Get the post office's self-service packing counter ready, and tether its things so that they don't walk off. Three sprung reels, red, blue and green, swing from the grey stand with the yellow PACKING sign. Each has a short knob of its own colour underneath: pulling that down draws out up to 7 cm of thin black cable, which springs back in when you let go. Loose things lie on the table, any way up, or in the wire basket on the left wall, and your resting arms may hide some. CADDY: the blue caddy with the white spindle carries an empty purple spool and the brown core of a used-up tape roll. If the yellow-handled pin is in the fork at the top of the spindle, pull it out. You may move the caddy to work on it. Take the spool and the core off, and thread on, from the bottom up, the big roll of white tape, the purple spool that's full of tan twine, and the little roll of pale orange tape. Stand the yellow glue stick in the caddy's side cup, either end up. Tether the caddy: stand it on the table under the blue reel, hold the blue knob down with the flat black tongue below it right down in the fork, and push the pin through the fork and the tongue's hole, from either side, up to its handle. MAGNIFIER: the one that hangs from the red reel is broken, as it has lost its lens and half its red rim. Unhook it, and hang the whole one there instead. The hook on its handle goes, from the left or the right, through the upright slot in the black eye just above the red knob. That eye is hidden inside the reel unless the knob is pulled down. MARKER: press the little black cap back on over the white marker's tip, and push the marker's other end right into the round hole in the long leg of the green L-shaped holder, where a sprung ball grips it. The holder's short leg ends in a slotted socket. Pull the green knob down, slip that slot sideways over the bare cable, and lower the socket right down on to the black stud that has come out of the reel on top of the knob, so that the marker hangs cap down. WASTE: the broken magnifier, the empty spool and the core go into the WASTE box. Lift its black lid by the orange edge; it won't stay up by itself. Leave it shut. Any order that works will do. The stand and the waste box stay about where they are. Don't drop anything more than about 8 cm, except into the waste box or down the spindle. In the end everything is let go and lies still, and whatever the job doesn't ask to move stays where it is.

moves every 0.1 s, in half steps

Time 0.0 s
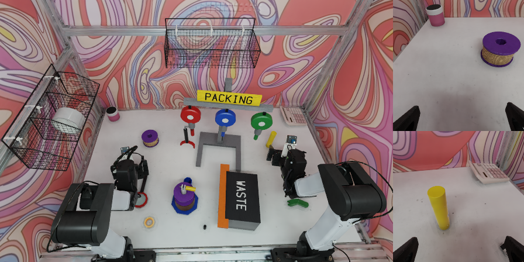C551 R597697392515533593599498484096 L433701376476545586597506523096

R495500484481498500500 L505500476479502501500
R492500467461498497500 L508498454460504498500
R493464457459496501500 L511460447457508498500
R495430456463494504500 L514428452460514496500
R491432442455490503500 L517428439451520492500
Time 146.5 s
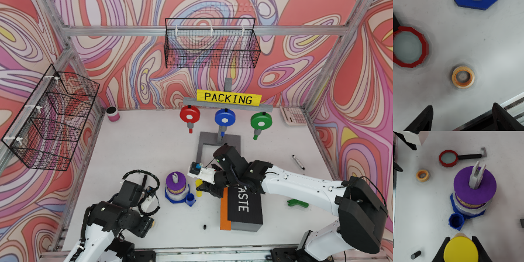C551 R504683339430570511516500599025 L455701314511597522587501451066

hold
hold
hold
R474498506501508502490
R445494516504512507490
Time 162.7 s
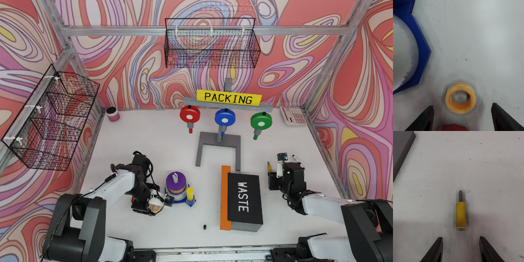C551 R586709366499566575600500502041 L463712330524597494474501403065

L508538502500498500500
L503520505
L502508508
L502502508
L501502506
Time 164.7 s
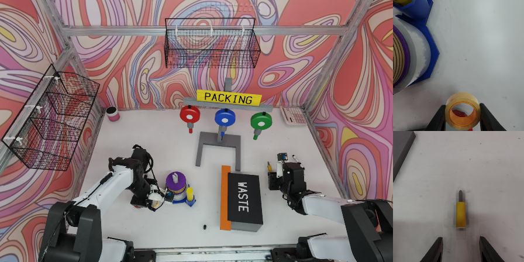C551 R586709366499566575600500502041 L463702331524597494476500403037

L500488500
L499488503
L500490504
L499494503
hold
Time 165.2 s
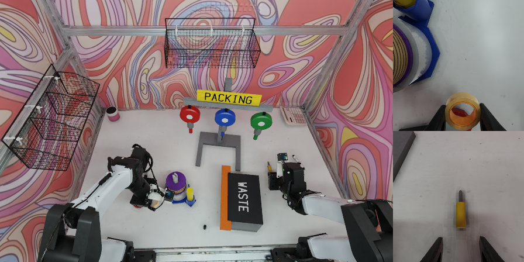C551 R586709366499566575600500502041 L463701331524597495476501403037

hold
hold
L505476492490504503490
L510452482479506508490
L526420501481510507490
L536408514483512507490
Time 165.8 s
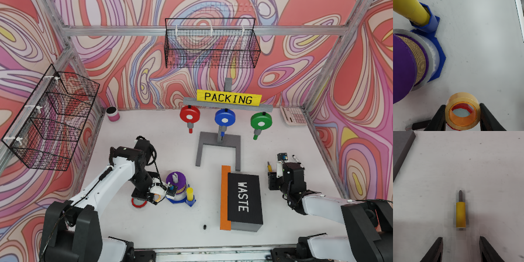C551 R586709366499566575600500502041 L466693332524597492472499404037

L537410523488512507490
L535416524491510505490
L526436517491508505490
L521450516494506506490
L515464510496504505490
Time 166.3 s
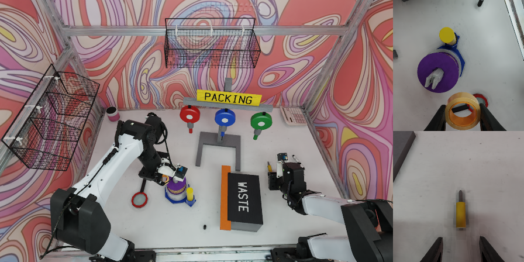C551 R586709366499566575600500502041 L476673341524597492463501407037

L510472508498502504490
L503488501
L499500498496500505490
L496510498494500506490
L497512499496500505490
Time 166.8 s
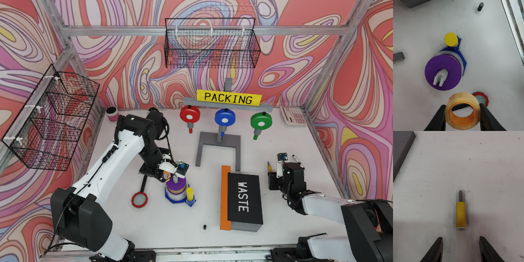C551 R586709366499566575600500502041 L477669342524597492462502407037

L498512501
L498512504
L497510502
L497508502
L498504501
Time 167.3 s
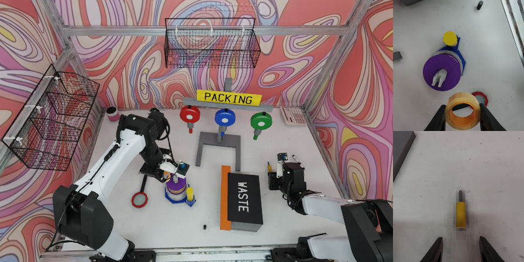C551 R586709366499566575600500502041 L476670342522597491462500407037

hold
hold
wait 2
L524510532506498499490
L550520566515496498490
L550536557509498499490
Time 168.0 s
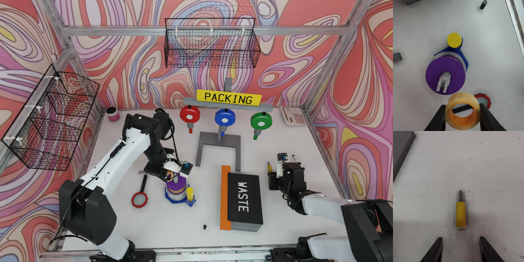C551 R586709366499566575600500502041 L480674345521597491462500407037

L537540536504498502490
L515522517
L504510507
L499504503
hold
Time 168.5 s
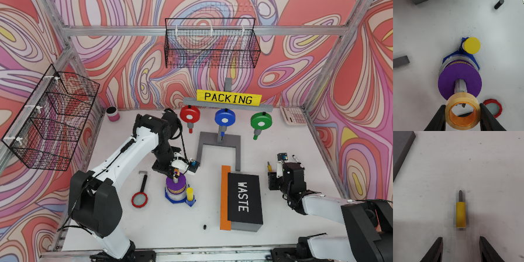C551 R586709366499566575600500502041 L484677349520598493463501407037

hold
hold
hold
hold
hold
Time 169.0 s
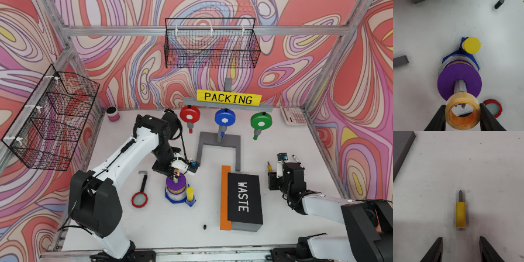C551 R586709366499566575600500502041 L483678349520598492463500407037

hold
L500502500
L500506500502502499490
L500512500
L500514500
L501508502
L501508502
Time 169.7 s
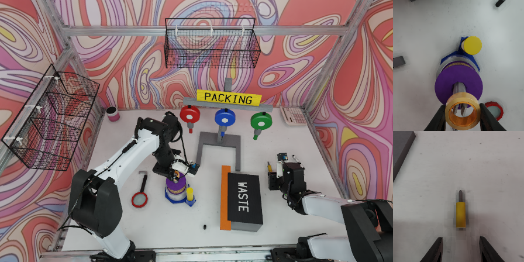C551 R586709366499566575600500502041 L483681348520598492463500407037

L501508502
L501512502
L501506502
L501506502
L499508503
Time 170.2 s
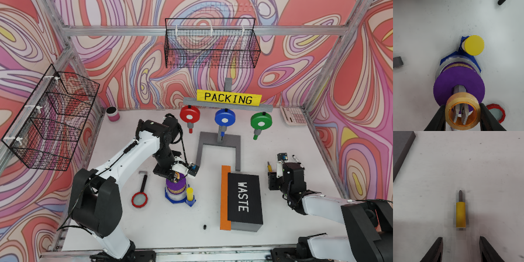C551 R586709366499566575600500502041 L483683348520598492463500407037

L499512503
L500512504
L500514504502500499490
L499514503
L499512503
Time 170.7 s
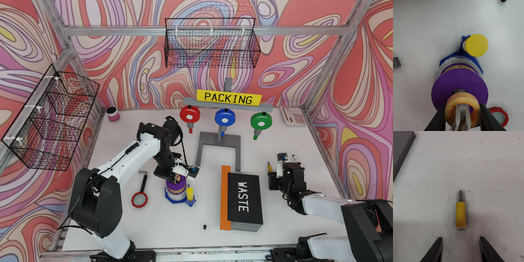C551 R586709366499566575600500502041 L484687348520598493463501407037

L501512502
L501514502
L501510502
L501506502
hold
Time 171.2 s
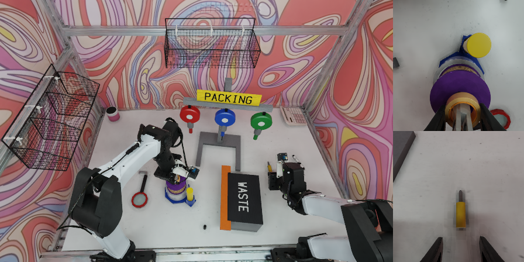C551 R586709366499566575600500502041 L484688349520598493463501407037

hold
R498498513503500501500 L500502500500500500517
R497496527505500501500 L500502500498500501517
R497498534507500500500 L485466490494502501516
R499490545510500501500 L472428480492504502500
R497484550514500501500 L484408505498498497500
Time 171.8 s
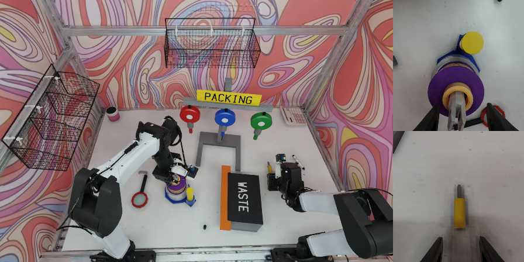C551 R586714367500569572600499501041 L482684348520598491464499407053

R496484551515500503500 L500404532508492490500
R495490547513498502500 L517420532518474475491
R496492544511498503500 L527438526524458465491
R495490542510498501500 L520458507524446458495
R493488539510498501500 L518462499531440454500
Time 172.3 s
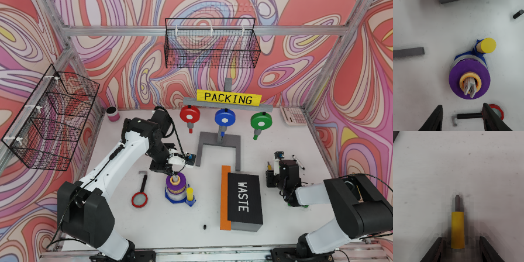C551 R587716372500569573600499501041 L482674351531595507483512402045

R494490529508498502500 L521468497532438451500
R494492522505498501500 L528472500533438450500
R496492516 L522474510537434453500
R497492515 L513472518541430455500
R496492514 L504468523542426457500
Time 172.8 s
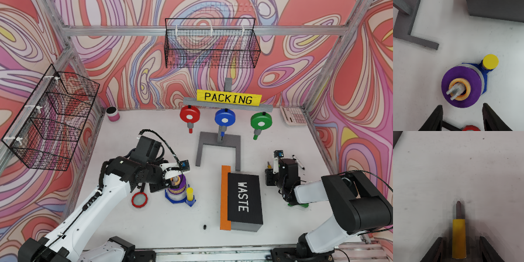C551 R586716373500568574600499501041 L482676344541584536526527407045

R496492514 L497464527544424456500
R495492512504498500460 L496462528546420452500
R498492508504500500460 L490460527548418451500
R500490496497500499481 L489454525550418447500
R500486484490500499487 L486446524551416444500
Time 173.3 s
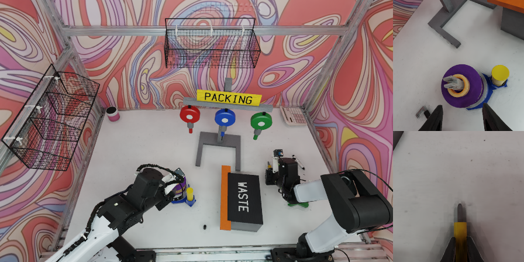C551 R586716374499568573600499501013 L481679339535565567565534432045

R499474482490500499487 L486442520551416437500
R500464484492500498487 L486440515549416434500
R501462486493500500490 L485450509546418433500
R501464486493500500490 L485462502543418435500
R500456493497500499490 L485468495540422437500
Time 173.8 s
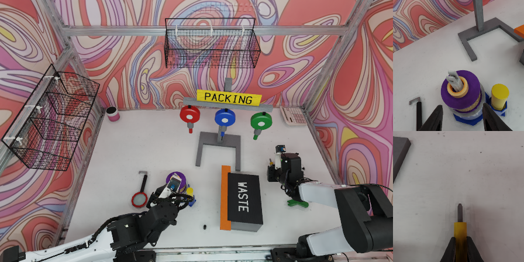C551 R586709374499569573600499501013 L482679336523544587590526464045

R498444501504500500490 L485472490538426438500
R497454506 L479472489537432445500
R496466505504500500490 L477472488538440454500
R496486500 L516458495533456462500
R498494497 L557444501531472466500
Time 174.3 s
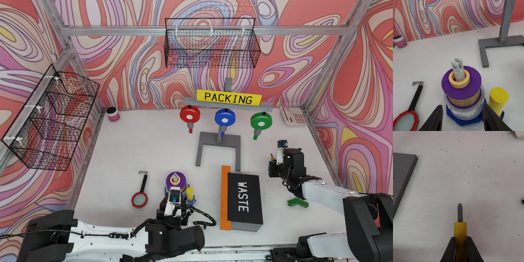C551 R586702376499566575600500501013 L485683332498529596599511499045

R500492496 L538454522525480471500
R501492497 L505466536522484478500
R499492498 L470484539518484487500
R499490498 L459494533515484498500
R499490498 L477486520513490499500
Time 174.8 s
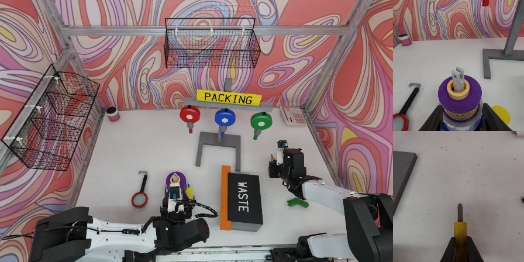C551 R586702375499567574600499501013 L485683336492524597600503507045

R498490501 L491480512512494497500
R498494501 L497476506511496498500
L499476505511494498500
L496478505509494499500
L493478504509494499500
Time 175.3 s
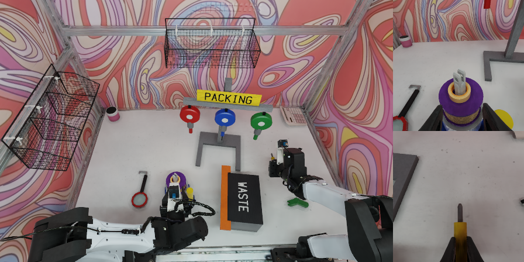C551 R586701375499566575600500502013 L484683337491521597600502508045

L495480503509494499500
L497486502506496499500
L499490503
L501494502
hold
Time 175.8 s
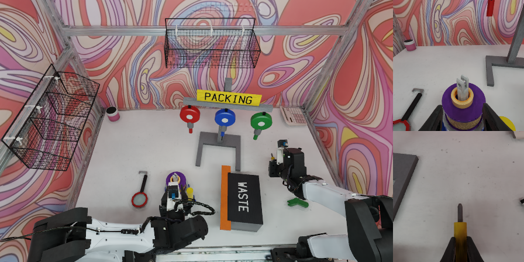C551 R586701375499566575600499501013 L484681338489518598599502511045

hold
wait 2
L518500519500508496500
L534498538499514491500
L521512551499512494500
L512524551496512500500
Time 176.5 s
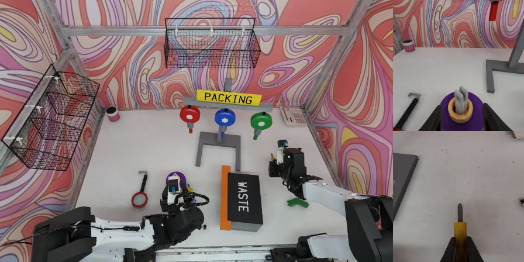C551 R586700375499566575600499501013 L484680343488517598599499512045

L505526544495510503500
L504522537497510502500
L508514525497510499500
L507512517499510498500
L511508507498510497500
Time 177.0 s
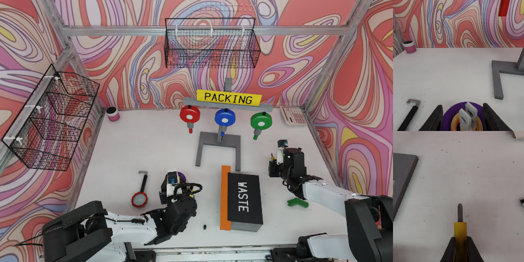C551 R586700375499566575600499501013 L482682350486517597599502514045

L510510501496510498500
L511514498497510499500
L509514499497508499500
L508514498497508499500
L508516498496508500500
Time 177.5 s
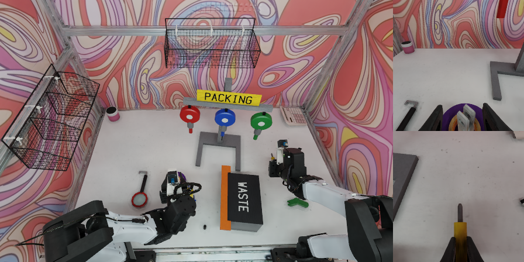C551 R586700375499566575600499501013 L482682351488517598599501512045

L506514499496506500500
L506508499
L503506498497504499460
L502504499500502500460
L499502498500500500476
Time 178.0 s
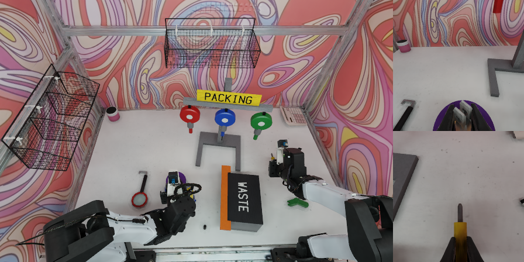C551 R586700375499566575600499501013 L483684350490519598600501510018

L499502498500500500482
L499502498500500500482
L499502498500500500482
L500488500498500504490
L503472501496500505490
L503460501
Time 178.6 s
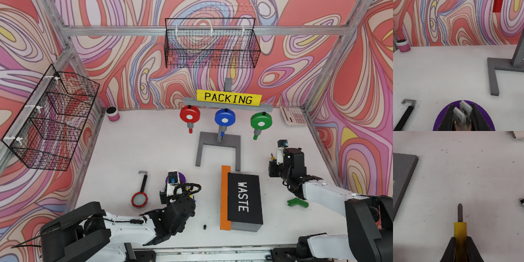C551 R586700375499566575600499501013 L483683350491521597600503509019

L504448502499498503490
L503444505505496497490
L500440504509494492490
L502442508510494489490
L505442509512494488490
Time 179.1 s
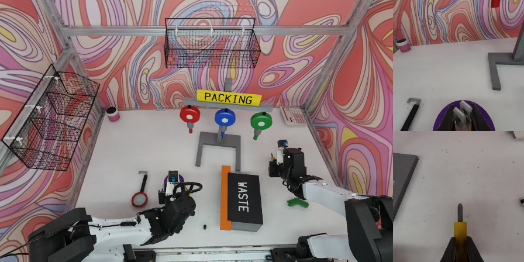C551 R586700375499566575600499501013 L482683349492524597600507507019

L506444510513494487490
L509444511513494487490
L509444511513494487490
L509444511513494487490
L508444509513494487490
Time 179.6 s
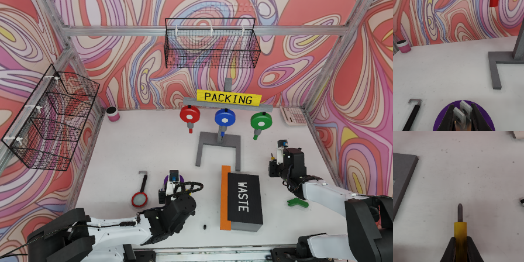C551 R586700375499566575600499501013 L482682349492525597599509506019

L506446510514494485490
L505452509513492483490
L500466507512492486490
L498480504508494490490
L494490501505494492490
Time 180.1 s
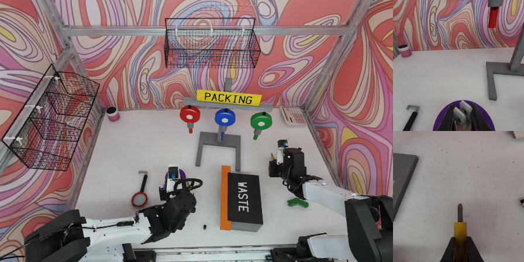C551 R586700375499566575600499501013 L483676350491520598600504508019

hold
hold
hold
hold
hold
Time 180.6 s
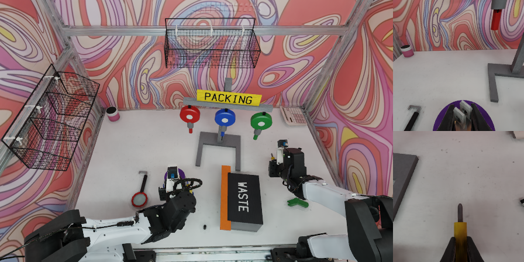C551 R586700375499566575600499501013 L483676350490519598599503510019

hold
hold
hold
hold
L518516499498524504490
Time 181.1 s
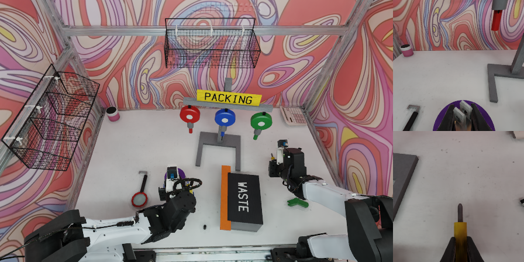C551 R586700375499566575600499501013 L483676350490519598599502510019

L533530497494546506490
L552518497492562507490
L567500500490568511490
L578466507496568505490
L584444513499570498490
